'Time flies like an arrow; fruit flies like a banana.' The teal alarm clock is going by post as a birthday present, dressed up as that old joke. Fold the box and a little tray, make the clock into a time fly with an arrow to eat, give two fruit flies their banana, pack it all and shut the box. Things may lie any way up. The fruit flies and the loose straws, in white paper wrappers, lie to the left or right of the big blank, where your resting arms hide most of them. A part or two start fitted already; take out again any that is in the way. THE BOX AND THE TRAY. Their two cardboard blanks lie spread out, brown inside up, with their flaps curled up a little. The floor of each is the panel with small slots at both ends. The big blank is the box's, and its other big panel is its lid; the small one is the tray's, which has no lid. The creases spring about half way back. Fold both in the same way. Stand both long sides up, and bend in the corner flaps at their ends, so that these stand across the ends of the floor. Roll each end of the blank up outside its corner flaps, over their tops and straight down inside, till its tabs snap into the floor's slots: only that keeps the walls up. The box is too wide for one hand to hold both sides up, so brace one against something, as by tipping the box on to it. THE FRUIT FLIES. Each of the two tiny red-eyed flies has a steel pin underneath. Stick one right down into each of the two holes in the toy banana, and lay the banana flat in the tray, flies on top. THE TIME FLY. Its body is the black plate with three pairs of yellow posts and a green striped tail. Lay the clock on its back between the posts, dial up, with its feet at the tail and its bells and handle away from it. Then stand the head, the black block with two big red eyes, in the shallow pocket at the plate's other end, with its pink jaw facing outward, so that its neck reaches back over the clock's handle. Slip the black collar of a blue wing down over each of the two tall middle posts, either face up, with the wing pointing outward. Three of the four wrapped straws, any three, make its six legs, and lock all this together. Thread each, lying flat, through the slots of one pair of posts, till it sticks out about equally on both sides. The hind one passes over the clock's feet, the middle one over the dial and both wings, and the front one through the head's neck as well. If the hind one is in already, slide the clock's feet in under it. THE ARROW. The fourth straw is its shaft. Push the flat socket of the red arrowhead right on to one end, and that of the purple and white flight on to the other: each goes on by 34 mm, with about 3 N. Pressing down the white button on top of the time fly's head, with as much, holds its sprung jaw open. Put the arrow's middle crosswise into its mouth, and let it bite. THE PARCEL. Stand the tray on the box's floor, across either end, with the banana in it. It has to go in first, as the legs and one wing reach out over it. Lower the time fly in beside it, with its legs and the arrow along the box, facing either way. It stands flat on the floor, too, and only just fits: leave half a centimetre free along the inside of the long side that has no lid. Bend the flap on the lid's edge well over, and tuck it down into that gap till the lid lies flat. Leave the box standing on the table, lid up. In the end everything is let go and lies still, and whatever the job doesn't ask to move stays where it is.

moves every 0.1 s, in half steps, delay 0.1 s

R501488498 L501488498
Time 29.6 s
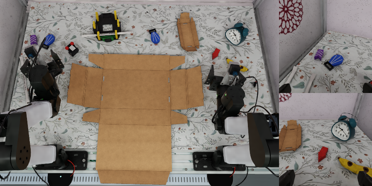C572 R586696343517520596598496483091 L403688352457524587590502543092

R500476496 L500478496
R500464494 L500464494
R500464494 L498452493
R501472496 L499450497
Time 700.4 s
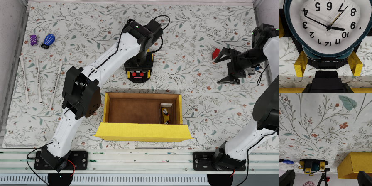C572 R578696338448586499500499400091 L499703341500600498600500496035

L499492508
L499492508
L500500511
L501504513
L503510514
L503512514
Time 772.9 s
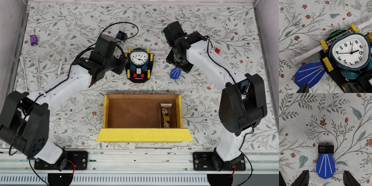C572 R544704350516596524585499448051 L483696354533576556586499449047

R501500513510498495500 L510496512504504495500
R502498511510500497500 L510494512504504495500
R502498511510500497500 L510492512504504495500
R503500510508500497500 L510492512504504495500
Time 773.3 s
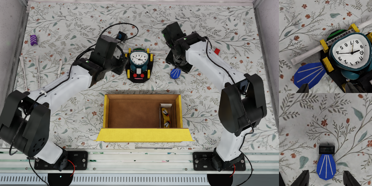C572 R544704351517595525586499449051 L483697354534575556586499449047

R503500510508500497500 L510492512504504495500
R503500510508500497500 L510490512504504495500
R503500510508500497500 L510490512504504495500
R503500510508500497500 L510490512504504495500
R502498507507500498500 L510490512504504495500
R500498504 L510490512504504495500
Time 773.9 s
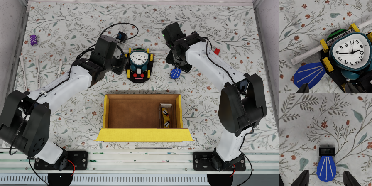C572 R544704351518595527586498449051 L483697354534575556586499449047

R499496504 L508490512506504496500
R499494502 L508488512506502496500
R499492502 L505486510506502496500
R499492502 L503490508
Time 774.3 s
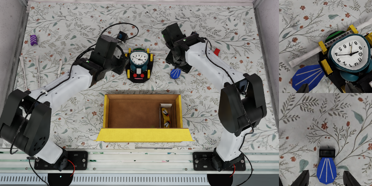C572 R544705352518594528586499449051 L484697354535575556585499448047

R499492502 L502492507
R499492502 L502492505
R499492502 L502494505
R499492502 L500494504
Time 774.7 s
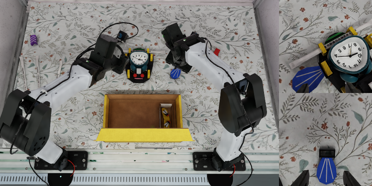C572 R544705352518594528586499449051 L484696355536574557585499448047

R499492502 L500494504
R497492501 L500494504
R497492501 L500494504
R500494500 L500494504
R500494500 L500494504
R500494500 L501494503
R500492500 L501496503
R500492500 L501496503
R500492500 L501496503
R500494500 L502496501
R500494500 L502496501
R500494500 L502496501
R500494500 L502496501
R500494500
R500494500 L502496501
R500496500 L502496501
hold
L502496501
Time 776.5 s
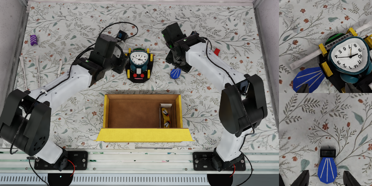C572 R544704352518594529586500449051 L484696355536573557585498448047

hold
R504518501
R505532504
R508546507
R507548511500502500500
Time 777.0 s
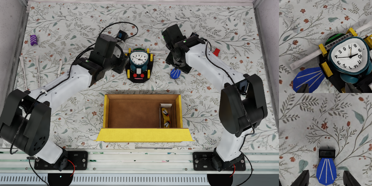C572 R544706351518594529586499449051 L484696355536573557585499448047

R504542512
R506544513
R508548512
R512550509494502498500
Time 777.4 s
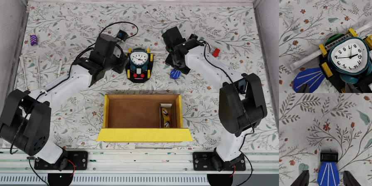C572 R544709352517594531586501449051 L484696355537573557585499448047

R514548508494502498500
R512542507494502498500
R511542506494502498500
R510544508494502498500
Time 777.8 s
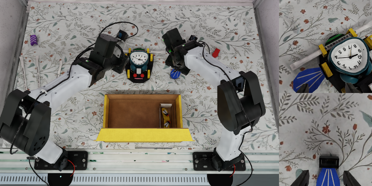C572 R544712353517594531586501449051 L484696355537573557585499448047

R512544507494502498500
R511538504494502498500
R512532502494502498500
R510528502494502498500
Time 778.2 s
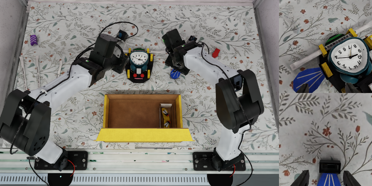C572 R545714354517594531586501449051 L484696355537573557585499448047

R511530500493502497500
R511530500493502497500
R511530500493502497500
R511528500493502497500
R511528500494502498500
R511528500494502498500
R511528500494502498500
R511526500493502497500
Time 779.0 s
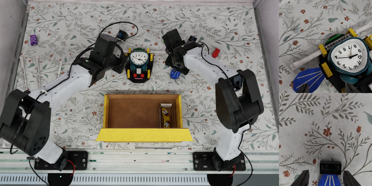C572 R545714354517593531586502449051 L484696355537573557585499448047

R511526500493502497500
R509522499494502498500
R504516500
R504514500
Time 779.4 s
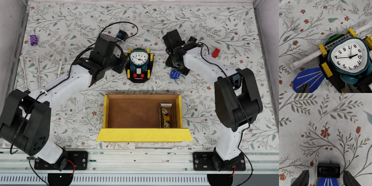C572 R545716354518594530586500449051 L484696355537573557585499448047

R504514500
R504514500
R504514500
R504514500
R504514500
R504512500
R502504501
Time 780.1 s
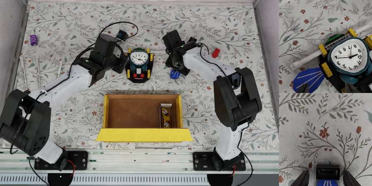C572 R546717354518594529586499449051 L484696355537573557585499448047

hold
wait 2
R497498501500500500495
R497498501500500500495
R497498501500500500490
